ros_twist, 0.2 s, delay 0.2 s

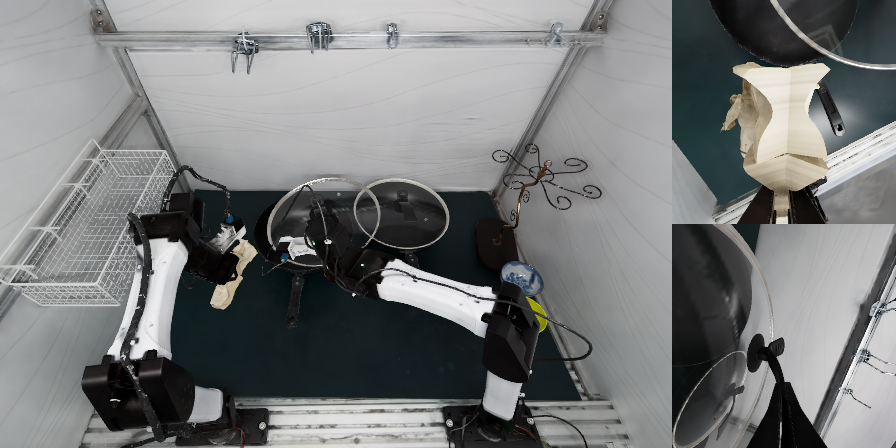R 384 80 297, 95 20 -26, 20 24 95, 5. L 266 287 230, 21 -25 -94, -41 -90 15, 8. Camera -131 58 883, 64 -2 -76, -1 -100 1

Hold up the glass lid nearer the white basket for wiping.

right_twist: {linear: {x: 0.078, y: 0.046, z: -0.064}, angular: {x: 0.10, y: 0.01, z: -0.05}}
right_gripper: {position: 0.000}
left_twist: {linear: {x: 0.030, y: 0.073, z: -0.075}, angular: {x: 0.45, y: -0.01, z: -0.11}}
left_gripper: {position: 0.000}
